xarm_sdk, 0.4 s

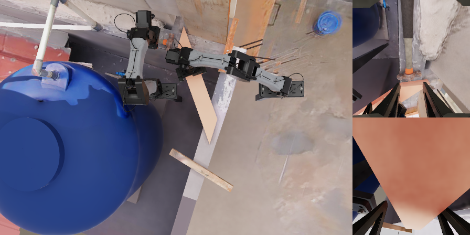R 76 125 23, -24 0 -97, 33 -94 -8, 92. L 248 297 106, 21 -3 -98, 96 -20 21, 46. Camera -122 -3 1400, -1 15 -99, 0 -99 -15
right.set_servo_cartesian([75.9, 125.2, 22.8, -175.1, 13.2, 20.7])
right.set_gripper_position(850)
left.set_servo_cartesian([248.1, 297.0, 106.2, 167.6, -0.8, 78.2])
left.set_gripper_position(421)

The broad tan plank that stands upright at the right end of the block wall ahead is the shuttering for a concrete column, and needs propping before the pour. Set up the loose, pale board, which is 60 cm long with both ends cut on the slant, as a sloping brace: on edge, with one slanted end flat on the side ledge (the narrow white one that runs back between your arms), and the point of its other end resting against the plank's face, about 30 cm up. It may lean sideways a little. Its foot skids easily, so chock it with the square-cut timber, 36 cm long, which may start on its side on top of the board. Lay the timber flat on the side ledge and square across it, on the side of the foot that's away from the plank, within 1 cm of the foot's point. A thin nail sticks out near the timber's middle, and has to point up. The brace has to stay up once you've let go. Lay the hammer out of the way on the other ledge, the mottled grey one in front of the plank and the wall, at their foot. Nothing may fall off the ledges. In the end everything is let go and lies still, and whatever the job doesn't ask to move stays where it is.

right.set_servo_cartesian([75.6, 120.0, 17.8, -175.7, 13.9, 20.3])
left.set_servo_cartesian([239.2, 296.9, 114.4, 169.0, 0.1, 77.7])
left.set_gripper_position(425)
